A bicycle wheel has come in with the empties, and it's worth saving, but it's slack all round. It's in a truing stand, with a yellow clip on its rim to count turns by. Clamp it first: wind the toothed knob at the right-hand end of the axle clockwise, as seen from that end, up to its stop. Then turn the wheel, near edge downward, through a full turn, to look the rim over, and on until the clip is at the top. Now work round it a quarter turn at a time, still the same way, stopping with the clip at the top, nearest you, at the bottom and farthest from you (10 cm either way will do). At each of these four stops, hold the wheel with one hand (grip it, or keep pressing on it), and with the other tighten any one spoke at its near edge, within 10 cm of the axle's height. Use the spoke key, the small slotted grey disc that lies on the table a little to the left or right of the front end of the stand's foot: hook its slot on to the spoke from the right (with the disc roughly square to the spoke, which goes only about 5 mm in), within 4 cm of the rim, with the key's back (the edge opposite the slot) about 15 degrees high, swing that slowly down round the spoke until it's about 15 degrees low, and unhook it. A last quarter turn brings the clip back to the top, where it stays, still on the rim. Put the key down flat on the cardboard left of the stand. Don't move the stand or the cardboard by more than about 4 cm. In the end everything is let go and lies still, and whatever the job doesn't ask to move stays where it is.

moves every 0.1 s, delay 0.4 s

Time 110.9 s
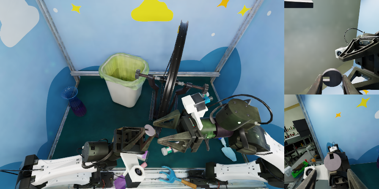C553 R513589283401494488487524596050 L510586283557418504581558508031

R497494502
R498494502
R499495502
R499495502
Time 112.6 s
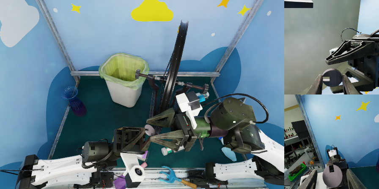C553 R509587283401492489488521597047 L510586283558418504581558508031

R501500500500500500493
R500500500500500500493
R501500500500500500493
R500500500500500500493
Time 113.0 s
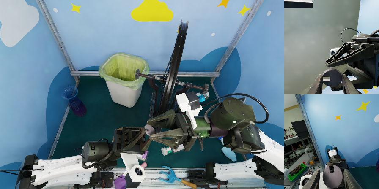C553 R509587283401492489488521597038 L510586283558418504581558507031

R500500500500500500495
R500500500500500500495
R500500500500500500506
hold
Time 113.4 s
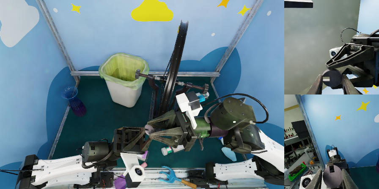C553 R509587283401492489488521597032 L510586283558418504581558508031

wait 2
L500500500500500499524
L500500499500500499524
L501500500500500500514
hold
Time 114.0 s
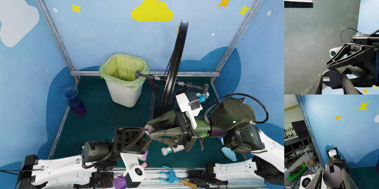C553 R509587283401492489488521597032 L510586283558418504581558508031

hold
hold
L499504500
L497508500
